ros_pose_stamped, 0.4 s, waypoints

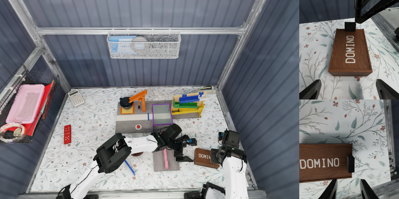R 169 -394 98, 26 -22 -94, -22 -96 16, 34. L 220 -268 53, -18 -84 -52, -98 21 -1, 85. Camera -113 -45 925, 63 0 -78, -2 -100 -1
right_pose: {position: {x: 0.1691, y: -0.3940, z: 0.0981}, orientation: {x: 0.981, y: -0.097, z: 0.140, w: 0.098}}
right_gripper: {position: 0.0345}
left_pose: {position: {x: 0.2196, y: -0.2681, z: 0.0531}, orientation: {x: 0.546, y: -0.679, z: 0.310, w: 0.380}}
left_gripper: {position: 0.0852}

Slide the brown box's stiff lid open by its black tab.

right_pose: {position: {x: 0.1885, y: -0.4083, z: 0.0773}, orientation: {x: 0.976, y: -0.097, z: 0.170, w: 0.100}}
right_gripper: {position: 0.0354}
left_pose: {position: {x: 0.2197, y: -0.2681, z: 0.0534}, orientation: {x: 0.546, y: -0.679, z: 0.310, w: 0.380}}
left_gripper: {position: 0.0856}
